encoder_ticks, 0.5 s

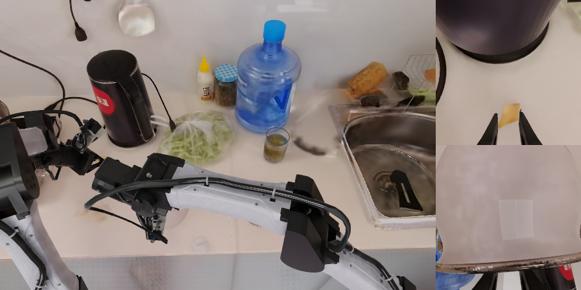R joints 70 141 137 -67 41 -111, 286 159 127, 69 1 -73, 7 99 8, 23. L joints 21 118 74 -27 34 53, 439 385 16, 46 -41 -79, -62 -78 5, 23. Camera -103 43 725, 64 -2 -77, -3 -100 0
2848,3655,3601,1286,2510,789,23,2291,3396,2892,1744,2436,2655,23

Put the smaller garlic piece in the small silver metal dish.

2861,3593,3597,1240,2510,877,23,2237,3207,2825,1709,2417,2607,18
